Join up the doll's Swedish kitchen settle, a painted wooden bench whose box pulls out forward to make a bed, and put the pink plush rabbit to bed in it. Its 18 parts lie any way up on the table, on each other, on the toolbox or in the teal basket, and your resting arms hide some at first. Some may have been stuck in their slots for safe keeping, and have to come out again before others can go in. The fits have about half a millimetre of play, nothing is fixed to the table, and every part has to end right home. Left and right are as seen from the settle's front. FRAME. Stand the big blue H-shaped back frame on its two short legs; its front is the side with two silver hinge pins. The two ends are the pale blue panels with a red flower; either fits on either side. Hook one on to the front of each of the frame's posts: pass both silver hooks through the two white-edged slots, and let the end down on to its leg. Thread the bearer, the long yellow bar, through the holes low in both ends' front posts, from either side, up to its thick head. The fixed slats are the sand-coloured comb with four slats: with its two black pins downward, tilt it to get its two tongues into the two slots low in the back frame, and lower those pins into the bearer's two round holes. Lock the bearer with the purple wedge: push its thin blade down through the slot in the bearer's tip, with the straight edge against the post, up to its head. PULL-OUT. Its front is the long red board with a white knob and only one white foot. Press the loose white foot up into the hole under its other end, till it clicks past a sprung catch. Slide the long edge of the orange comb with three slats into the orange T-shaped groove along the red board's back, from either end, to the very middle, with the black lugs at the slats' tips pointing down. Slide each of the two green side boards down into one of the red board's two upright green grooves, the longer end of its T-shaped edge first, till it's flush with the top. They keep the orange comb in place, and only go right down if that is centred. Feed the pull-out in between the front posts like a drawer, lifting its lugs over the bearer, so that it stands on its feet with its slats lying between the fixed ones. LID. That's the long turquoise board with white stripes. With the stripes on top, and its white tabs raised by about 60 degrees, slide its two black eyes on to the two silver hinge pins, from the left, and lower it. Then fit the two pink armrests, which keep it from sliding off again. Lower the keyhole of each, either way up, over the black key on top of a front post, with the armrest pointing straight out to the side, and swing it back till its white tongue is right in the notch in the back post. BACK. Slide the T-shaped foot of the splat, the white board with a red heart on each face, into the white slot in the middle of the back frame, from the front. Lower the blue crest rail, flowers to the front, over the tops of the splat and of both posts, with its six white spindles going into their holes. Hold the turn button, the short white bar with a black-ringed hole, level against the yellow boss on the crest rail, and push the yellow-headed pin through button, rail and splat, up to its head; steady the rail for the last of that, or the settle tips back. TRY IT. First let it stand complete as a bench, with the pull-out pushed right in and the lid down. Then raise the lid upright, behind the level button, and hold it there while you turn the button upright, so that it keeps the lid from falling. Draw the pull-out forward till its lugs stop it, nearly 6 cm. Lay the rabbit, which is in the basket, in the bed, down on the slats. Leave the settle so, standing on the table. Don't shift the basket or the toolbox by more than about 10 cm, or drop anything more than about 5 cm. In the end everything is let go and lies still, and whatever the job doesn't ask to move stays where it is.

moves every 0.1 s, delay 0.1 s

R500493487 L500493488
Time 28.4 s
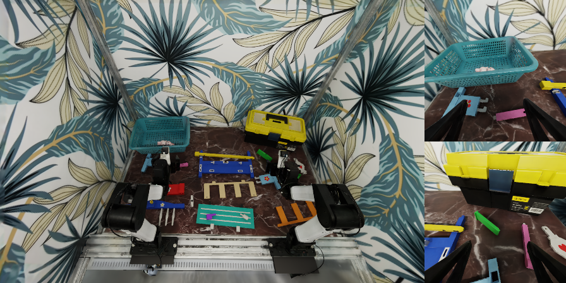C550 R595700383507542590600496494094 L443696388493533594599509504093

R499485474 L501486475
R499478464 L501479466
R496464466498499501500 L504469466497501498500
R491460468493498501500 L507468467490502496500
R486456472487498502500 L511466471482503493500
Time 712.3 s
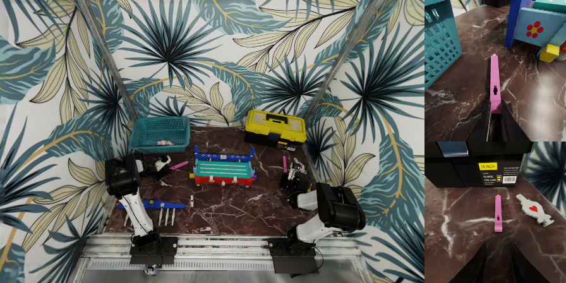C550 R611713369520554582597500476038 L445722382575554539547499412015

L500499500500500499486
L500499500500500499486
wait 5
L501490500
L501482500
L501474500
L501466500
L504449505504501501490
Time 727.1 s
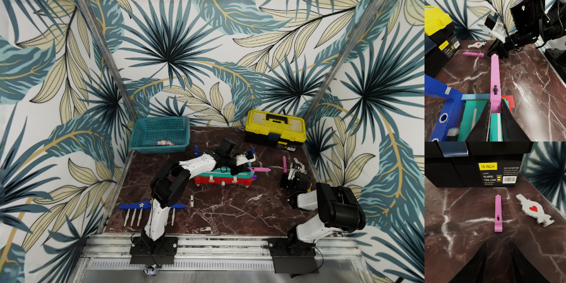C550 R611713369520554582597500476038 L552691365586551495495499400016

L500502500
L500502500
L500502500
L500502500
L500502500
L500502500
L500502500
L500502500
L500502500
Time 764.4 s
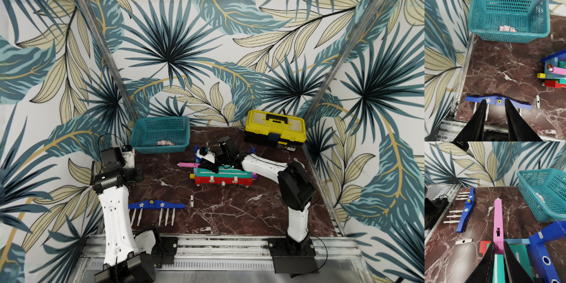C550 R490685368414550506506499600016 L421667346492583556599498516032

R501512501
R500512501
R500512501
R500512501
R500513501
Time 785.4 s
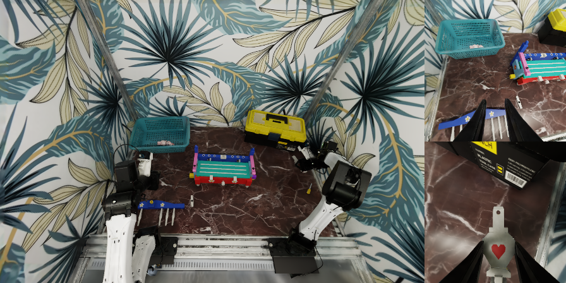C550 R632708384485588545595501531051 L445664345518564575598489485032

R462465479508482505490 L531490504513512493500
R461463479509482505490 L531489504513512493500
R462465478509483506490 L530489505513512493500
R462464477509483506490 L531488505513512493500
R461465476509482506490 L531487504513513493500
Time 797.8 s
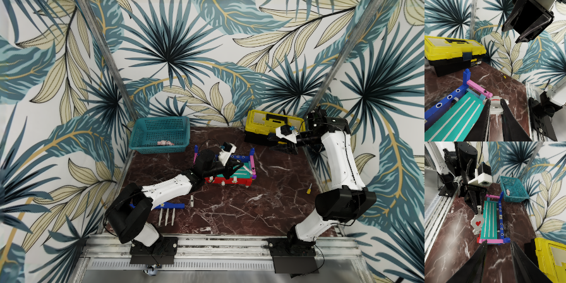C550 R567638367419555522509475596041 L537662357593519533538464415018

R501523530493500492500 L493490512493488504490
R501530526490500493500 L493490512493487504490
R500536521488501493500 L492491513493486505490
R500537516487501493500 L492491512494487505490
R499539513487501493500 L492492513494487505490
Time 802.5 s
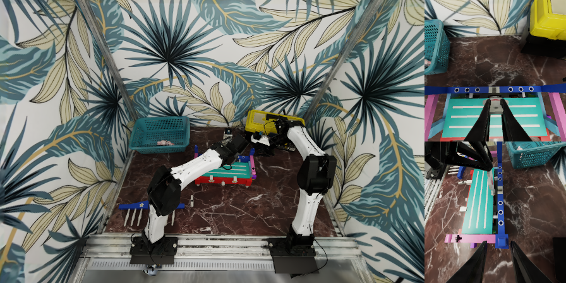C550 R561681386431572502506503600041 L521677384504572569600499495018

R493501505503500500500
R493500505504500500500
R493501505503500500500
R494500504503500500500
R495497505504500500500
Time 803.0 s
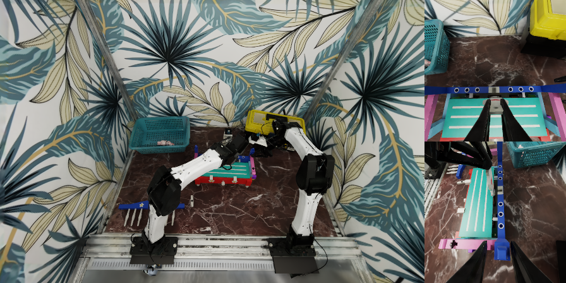C550 R559683387431572501505503600041 L521677384504572569600499495018

R497497504503501500500
R497497504503501500500
R497496504503500500500
R497494504504500500500
R498494503503500500500
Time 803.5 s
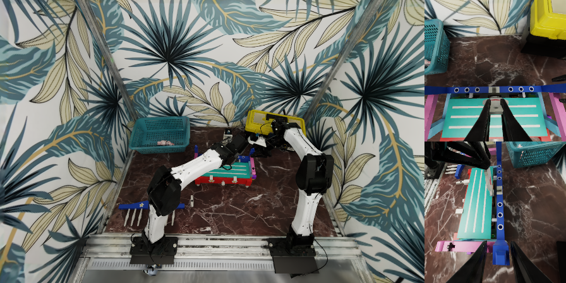C550 R558684387431572502506503600041 L521678384504572569600499495018

R499494503
R500495501
R500495501
R500495501
R500495500
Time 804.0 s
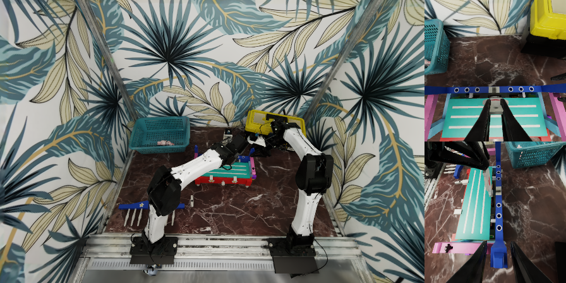C550 R558684388431573503506502600041 L521678384504572569600499495018

R500495500
R500495500
R500496500
R500498500
hold
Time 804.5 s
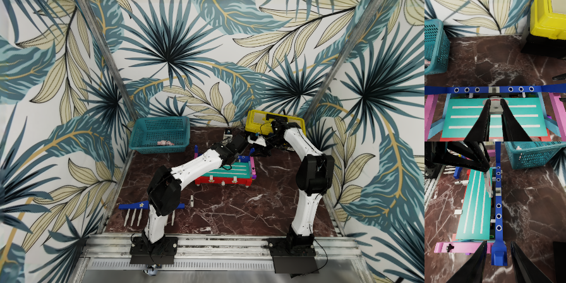C550 R558683388431572504506501600041 L521678384504572569600499495018

hold
R500499500500500500460
R500499500500500500460
R500499500500500500482
R500500499500500500483
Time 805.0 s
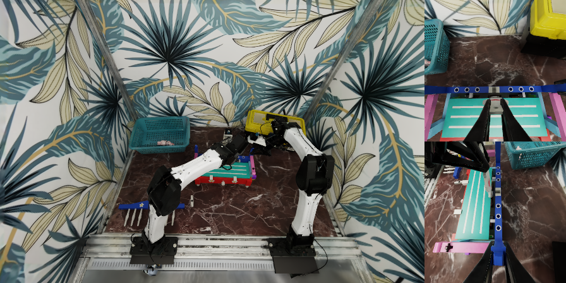C550 R558683388431573504506500600018 L521678384504572569600499495018

R500499499500500500483
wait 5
L499499502
L497500505499500500490
L496500507
L495499508499500499490
L496499507
L499498505
L501498503
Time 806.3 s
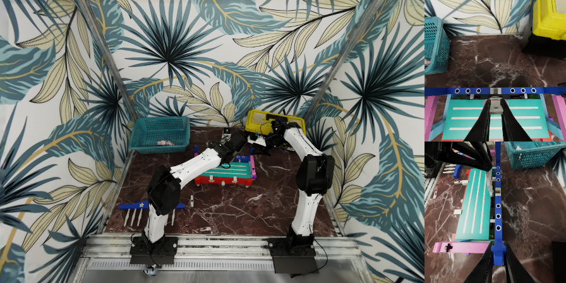C550 R558683388431573504506500600018 L520678385504573568600498495018

L501498503
L501498503
L501498503
L501497503
L501497503
L501497503
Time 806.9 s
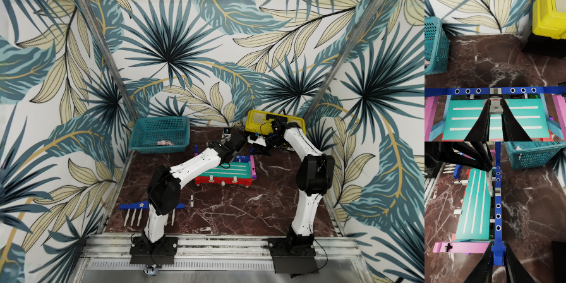C550 R558683388432573504506500600018 L520678386505573568600498495018

L501499502
hold
L501502500
L501502500
hold
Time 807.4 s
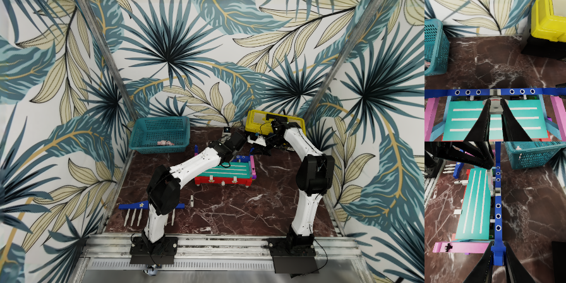C550 R558683388432573504506500600018 L520677386505573569600498495018

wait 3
L500500500
L501501501499501501490
L501501502
L500501502
L497502500
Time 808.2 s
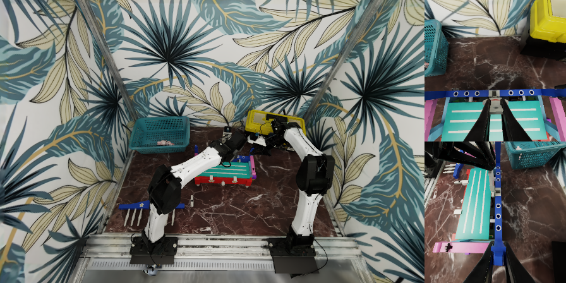C550 R558683388432573504506500600018 L521677387506573569600498494018

L497501500
L498501499
L500500499
L500501499
L501502499
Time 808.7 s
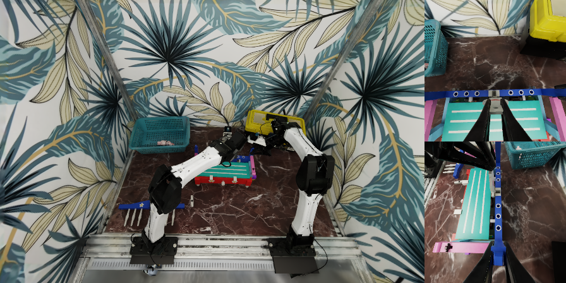C550 R558683388432573504506500600018 L521677387506573568600498494018

L499502500
L497503501
L497503501
L496503501
L495502501
L495501501
L497500501
L499499500
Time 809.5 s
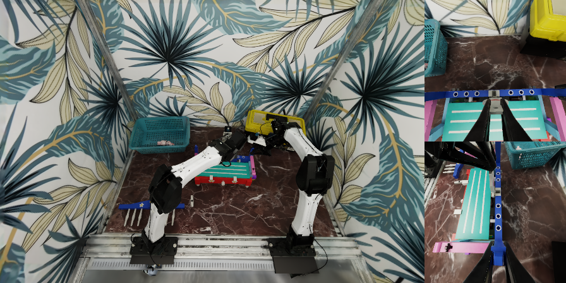C550 R558683388432573504506500600018 L521677387506573568600498493018

L500499500
L502500500
L502501500
L501503501
L498504502
L495504503
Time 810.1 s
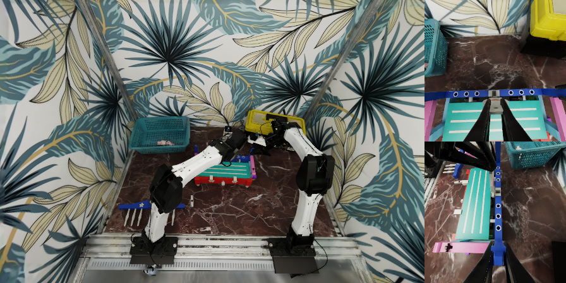C550 R558683388432573504506500600018 L521677387505574567600499493018

L496504502
L497503503
L497500503
L497500504
L497500505
L497500505
L497500505
L497500505
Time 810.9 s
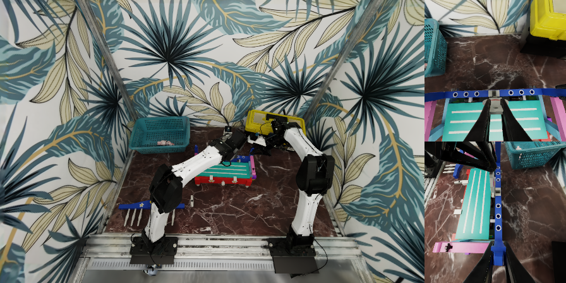C550 R558683388432573504506500600018 L521678387506574567600499493018

L497500505
L497500505
L497500505
L497500505
L497500504
L497499504
L497499504
L498499504
L498498503
R499502498499499500490 L496496504504497500490
R498504495498498499490 L494493504506496501490
R498505495498498499490 L494493504506495501490
R500505495 L492493505506495501490
R502506496 L490492506506495501490
R502506496498499498490 L489492507506495501490
R503507496498499498490 L489491507506494502490
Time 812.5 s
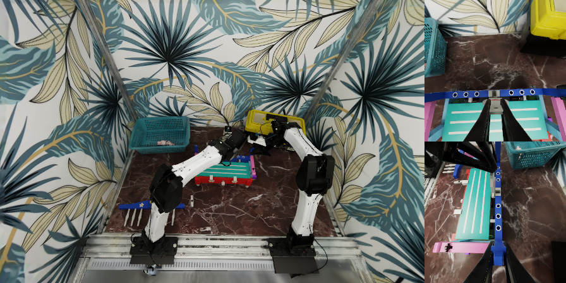C550 R558683388432573504506500600018 L521678388506574567600499492018

R503507495497499498490 L488490507506494502490
R504508495497499497490 L487490507507494502490
R504508495497499497490 L486489507507494502490
R504509495497499497490 L485489507507494502490
R505509495497499496490 L484488507507494502490
R505510495497499496490 L483488507507494503490
R506510495497499495490 L483487507507493503490
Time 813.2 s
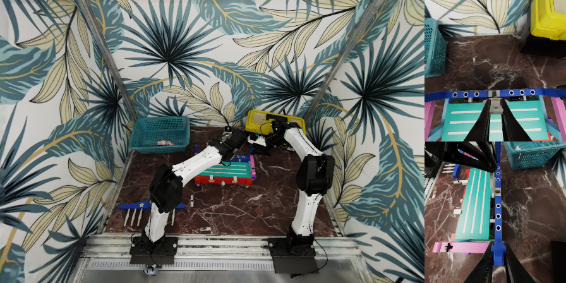C550 R558683388432573505506500600018 L521678388506574567600499493017

R506511495497499495490 L482487508507493503490
R507511495497499495490 L481486508507493503490
R507512495497499494490 L480485508507493503490
R507512495497499494490 L480486508507493503490
R506512494497499494490 L480486508507493503490
R507512495497499494490 L480486508507493503490
R507512495497499494490 L480486508507493503490
R507511495497499495490 L480485508507493503490
R506511495497499495490 L480485508507493503490
R506511494497499495490 L480486508507493503490
R506511494497499495490 L480486508507493503490
R502505497498499498490 L483487505507494503490
R499499499499500501490 L486488503506495503490
R498498499 L486488503506495503490
L488489501505496503490
L490490499504496502490
L491492498504497502490
L493493496503497502490
L495494494503498501490
L496495493502499501490
L498497491
L500498490500500500490
L500498490
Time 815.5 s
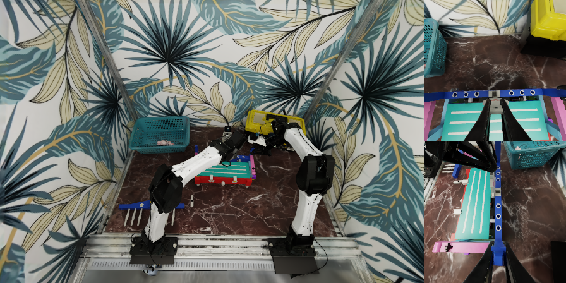C550 R558683388432573505506500600018 L521678388506573568600498493017

L500496490
L500496490
L500496490
L500496490
L500496490
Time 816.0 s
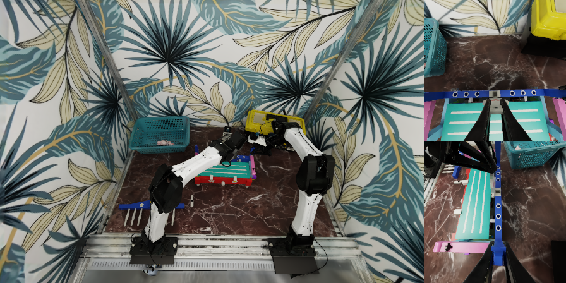C550 R558683388432573505507500600018 L521679388506574568600499493017

L501495491
L502493491
L500493493
L501494493
L502497494
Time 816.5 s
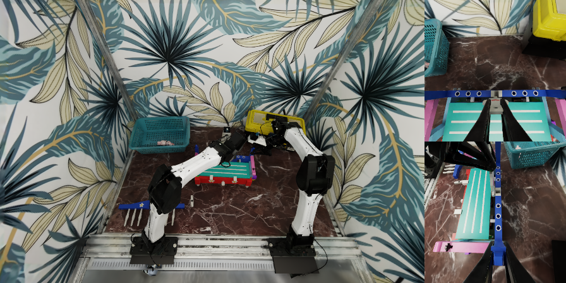C550 R559683388432573504507501600018 L520678387505572569600499495018

L502502495
L502505496
L501505497
L502504498
L502504498
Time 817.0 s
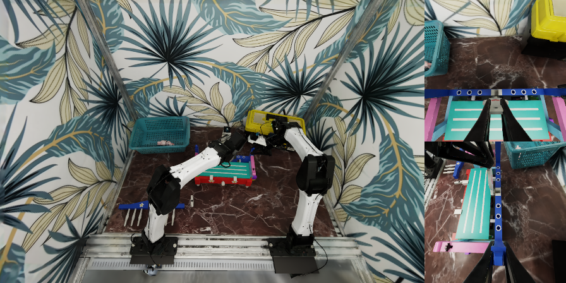C550 R559683388432573504507501600018 L520677386505572569600499494018

L502503499
L502503499
L502502500
L502502500
L501502500
